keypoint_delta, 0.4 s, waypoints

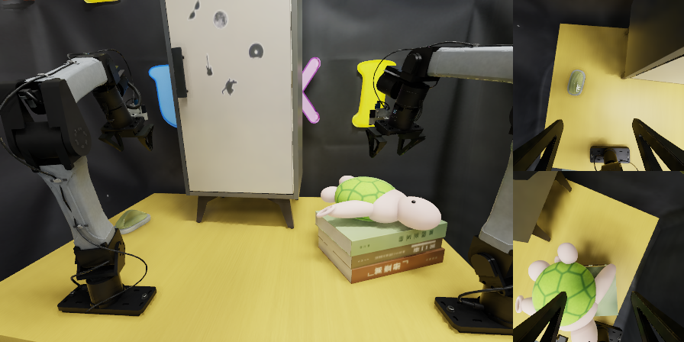R 367 145 677, -8 92 39, 98 0 18, 88. L -378 101 730, 3 87 49, 99 2 -10, 92. Camera 414, -1 26 97, 100 5 0

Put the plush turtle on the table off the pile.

R420516538497502476479503503
